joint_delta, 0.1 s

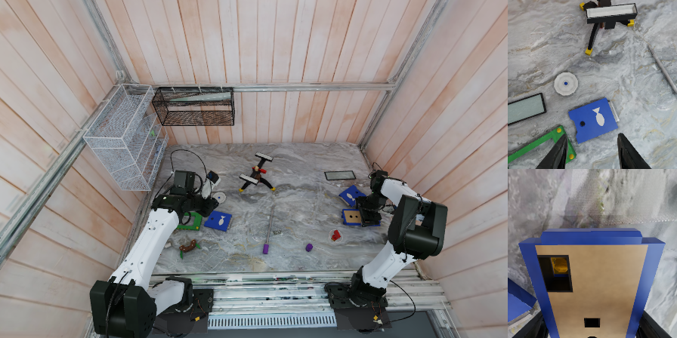R joints -20 101 66 -54 0 73, 287 -410 35, 0 0 -100, -100 6 0, 74. L joints -8 68 58 -45 16 22, 299 213 177, 49 -35 -79, -58 -81 0, 47. Camera -117 59 880, 63 -1 -78, -2 -100 0

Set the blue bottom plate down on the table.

R502472560411500501486
